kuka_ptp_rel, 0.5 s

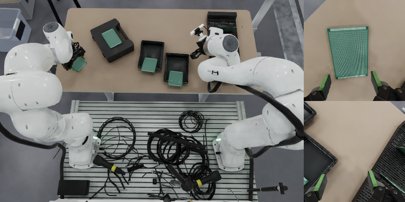R joints 18 -16 5 -158 2 173 -19, 478 -221 109, 49 19 -85, 61 -77 17, 82. L joints 9 -9 -2 -151 -4 144 -42, 425 466 24, 5 -3 -100, 80 -60 5, 82. Camera -215 18 1148, 35 1 -94, 2 -100 -1

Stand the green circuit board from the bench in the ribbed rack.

L: PTP_REL {A1 -0.17, A2 1.67, A3 0.01, A4 -0.64, A5 -0.11, A6 2.31, A7 0.02}
